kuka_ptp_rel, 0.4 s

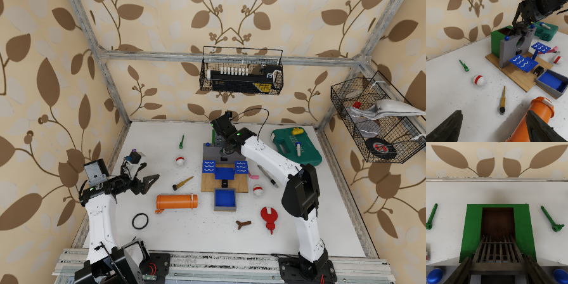R joints 41 123 116 -43 28 30, 473 -1 191, 73 2 -69, 2 -100 -1, 59. L joints 29 58 44 -38 60 48, 272 293 215, 70 -59 -40, -65 -76 0, 75. Camera -128 51 879, 64 1 -77, 3 -100 1

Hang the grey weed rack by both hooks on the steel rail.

R: PTP_REL {A1 0.01, A2 -0.09, A3 -0.34, A4 0.22, A5 0.01, A6 0.08}
R: GRIP(17.2)
L: GRIP(76.6)
